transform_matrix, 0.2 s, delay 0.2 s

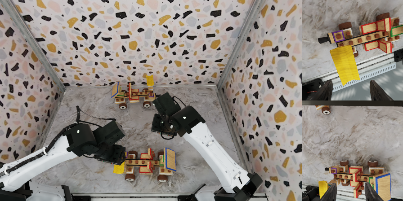R 249 -121 278, 40 29 -87, -9 -93 -36, 45. L 140 54 223, 11 -22 -97, -27 -94 19, 57. Camera -118 -107 907, 63 2 -77, 0 -100 -3
right matrix: 0.912 -0.093 0.401 0.249 -0.224 -0.929 0.293 -0.121 0.345 -0.357 -0.868 0.278; gripper: 0.045
left matrix: 0.956 -0.270 0.114 0.140 -0.240 -0.945 -0.223 0.054 0.168 0.186 -0.968 0.223; gripper: 0.057

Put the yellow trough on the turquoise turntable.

done
